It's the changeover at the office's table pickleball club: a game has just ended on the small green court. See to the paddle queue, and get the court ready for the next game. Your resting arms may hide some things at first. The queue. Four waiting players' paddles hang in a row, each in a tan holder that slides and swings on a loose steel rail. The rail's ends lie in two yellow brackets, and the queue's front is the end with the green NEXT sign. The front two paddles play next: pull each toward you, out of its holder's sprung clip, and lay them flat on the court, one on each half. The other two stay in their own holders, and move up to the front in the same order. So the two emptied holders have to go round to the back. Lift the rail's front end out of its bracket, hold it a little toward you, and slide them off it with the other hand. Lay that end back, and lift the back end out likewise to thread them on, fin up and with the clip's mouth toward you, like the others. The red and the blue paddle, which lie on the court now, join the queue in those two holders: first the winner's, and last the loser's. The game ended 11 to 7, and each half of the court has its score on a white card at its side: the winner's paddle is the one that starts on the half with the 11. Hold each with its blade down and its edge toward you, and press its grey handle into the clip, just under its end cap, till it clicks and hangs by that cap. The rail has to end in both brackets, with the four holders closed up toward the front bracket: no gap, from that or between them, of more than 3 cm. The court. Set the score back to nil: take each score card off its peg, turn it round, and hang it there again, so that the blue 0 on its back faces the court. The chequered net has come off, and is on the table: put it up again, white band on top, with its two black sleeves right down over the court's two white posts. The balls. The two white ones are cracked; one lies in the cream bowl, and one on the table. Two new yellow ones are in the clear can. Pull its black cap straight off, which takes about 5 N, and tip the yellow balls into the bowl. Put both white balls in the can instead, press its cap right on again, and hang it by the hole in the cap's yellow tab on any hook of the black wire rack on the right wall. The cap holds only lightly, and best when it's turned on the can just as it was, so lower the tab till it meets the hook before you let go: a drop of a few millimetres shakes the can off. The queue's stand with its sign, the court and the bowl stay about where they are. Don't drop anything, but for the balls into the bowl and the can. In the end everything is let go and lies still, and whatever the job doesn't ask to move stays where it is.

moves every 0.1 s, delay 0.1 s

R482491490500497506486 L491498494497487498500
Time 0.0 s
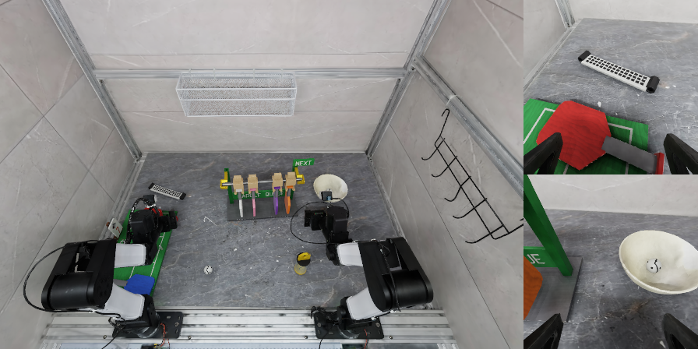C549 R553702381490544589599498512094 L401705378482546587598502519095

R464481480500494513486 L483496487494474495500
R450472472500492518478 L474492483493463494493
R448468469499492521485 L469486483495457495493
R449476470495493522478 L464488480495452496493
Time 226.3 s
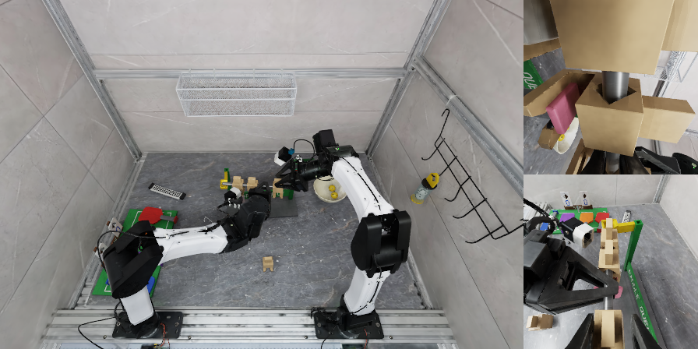C549 R511658377416554508508498600035 L501665381520519596496402521013

hold
hold
hold
hold
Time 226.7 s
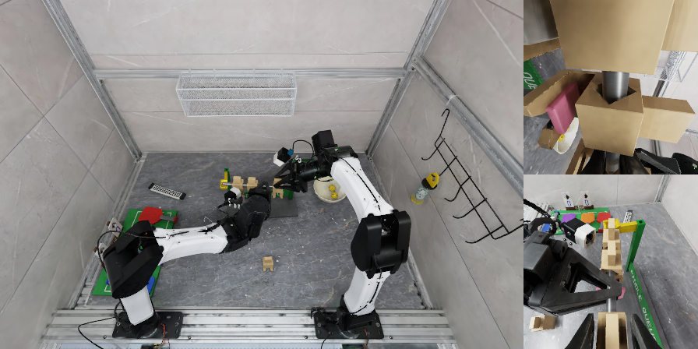C549 R510658377416554507508499600035 L501665381520519596496402521013

hold
hold
R500501500501500500465
R500501500501500500465
R500501500500500500484
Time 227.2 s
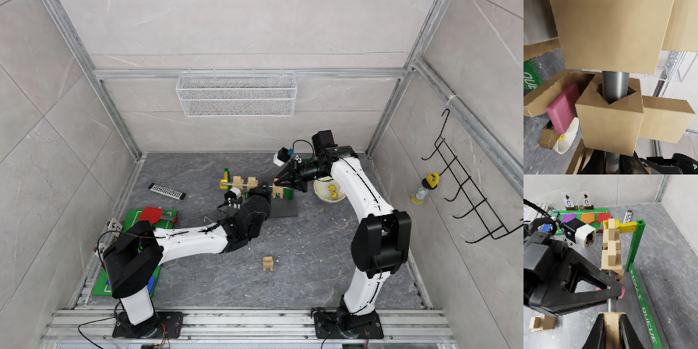C549 R510658377416554507508499600013 L501665381520519596496402521013

R501501501500500499491
R501501501500500499491
R501501501500500499491
R513501500
R526500499
R543500495503500499491
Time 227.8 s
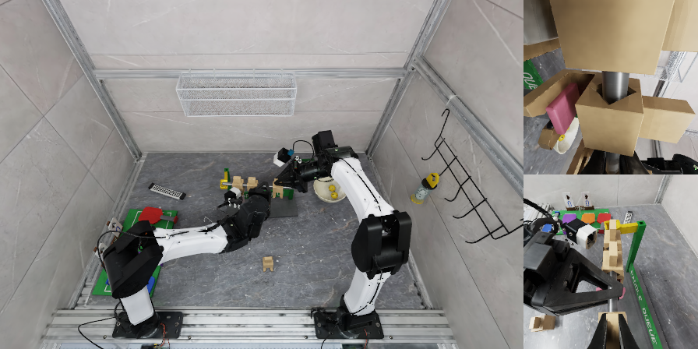C549 R511658376416554507507498600010 L501665381520519596496402521013

R554500493505500499491
R561500491509499499491
R564500490511497498491
R562500490513496497491
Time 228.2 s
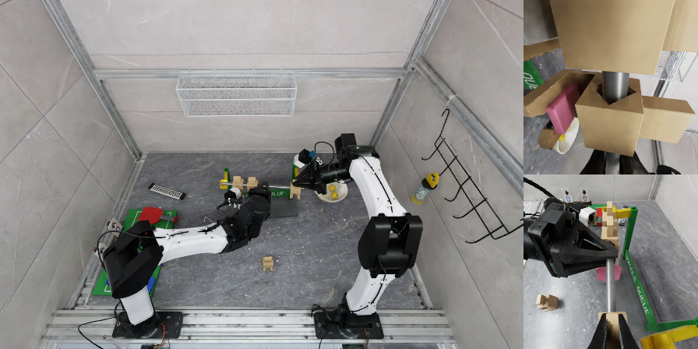C549 R528658375416553511510496599010 L501665381520520596497402521013

R559500490513496497491
R537503493509495498491
R516506493503495499491
R495525480498494501491
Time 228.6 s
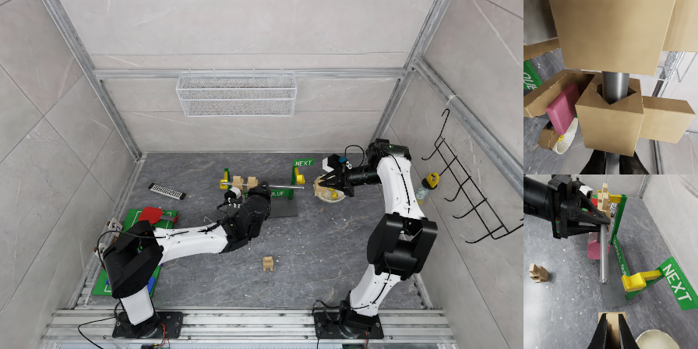C549 R546656374418554520511481598010 L501664381520519596496402520013

R485541467496494501491
R478554456494494502491 L500501505500496500490
R475550458498494501491 L500500510500492499490
R472545463500494500491 L499501515499488499490
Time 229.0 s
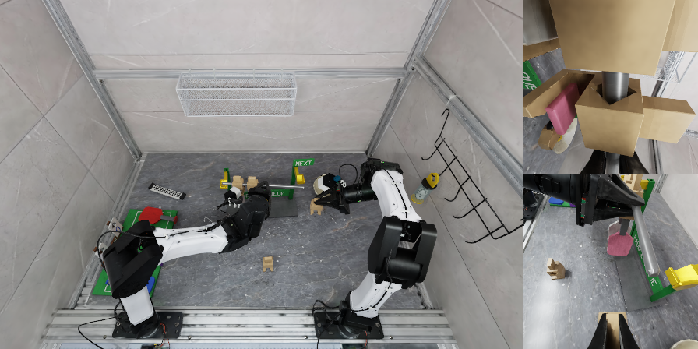C549 R542670362416554511505488599010 L501663381520518596494402519013

R469545466500494501491 L498511517498486501490
R464543467498495501491 L497526516495486505490
R461543468496495502491 L495536514494487509490
R458540470495495502491 L494538510494490511490
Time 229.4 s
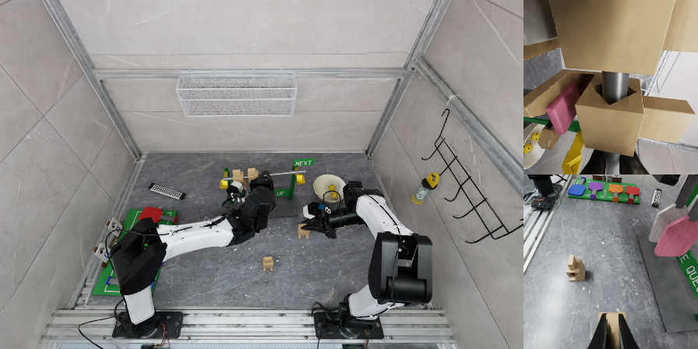C549 R531685348416554502496490599010 L501656385510513599484402514013

R457539472494496503491 L494535506494494512490
R468538483495498503491 L496533503495496512490
R479536493497501503491 L498532502495497513490
R489526505499502503491 L499534502495498514490
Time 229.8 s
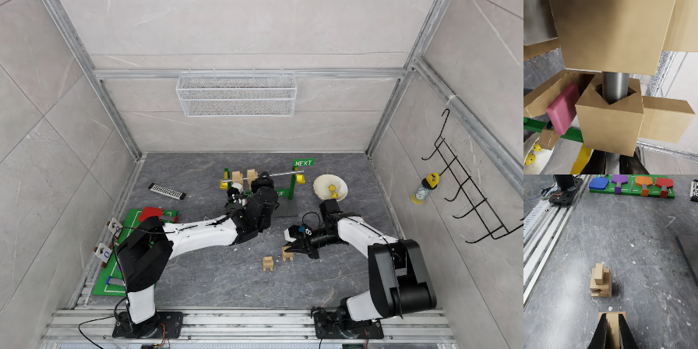C549 R518699336416554492488497599010 L500659386504514599486402515013

R494521506499502502491 L500535503495498515490
R496512505 L500534502495499514490
R497507501 L500531502495499513490
R498505498496500502491 L499529502495499511532
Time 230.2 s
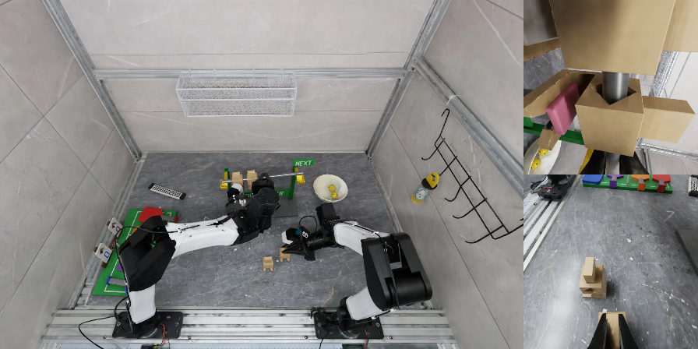C549 R517704338416554495490494599010 L500661387503515599490402515013

R498505496495500501491 L499528502495499511532
R499506495495500501491 L499528502495499511524
R499505495495500501491 L500528502495499510500
R499504495496500501491 L500526501496499509500
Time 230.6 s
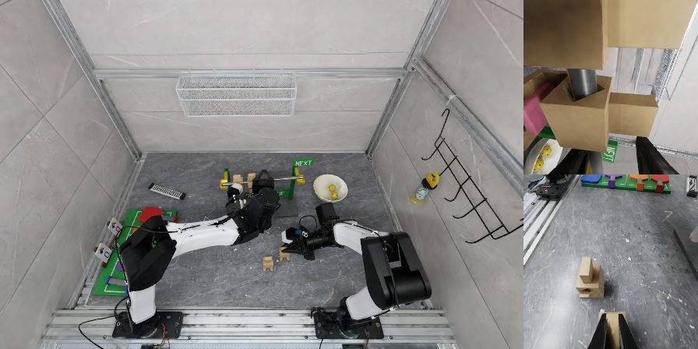C549 R517704338416553495491494599010 L500662387502516599492402516044

R499502496497500501491 L499521500496499507500
R499501497 L499516500497500505500
R499501497 L499517500497500504500
R500501498 L500516499497500504500
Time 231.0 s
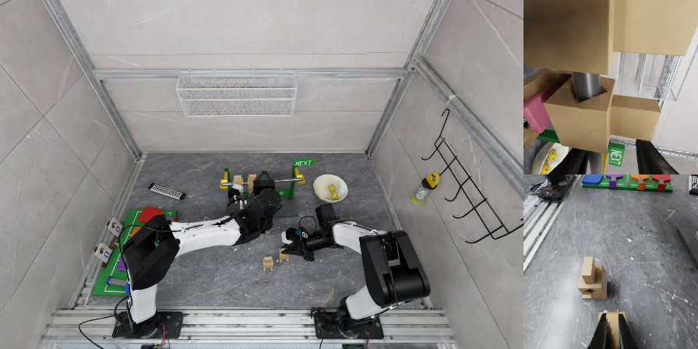C549 R517705337415553494491497600010 L500664387501516599495401516044

L500515499497501504500
L499511499497501503500
L499508499498500502500
L500506498
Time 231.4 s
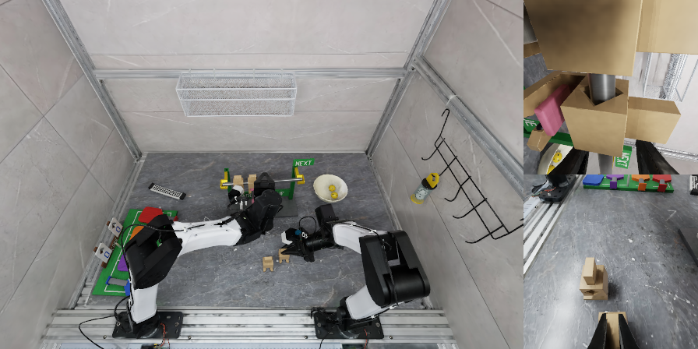C549 R516705337415552493491497600010 L500666387500518598498402518044

L500505498
L499504499
L499503500
L499503500
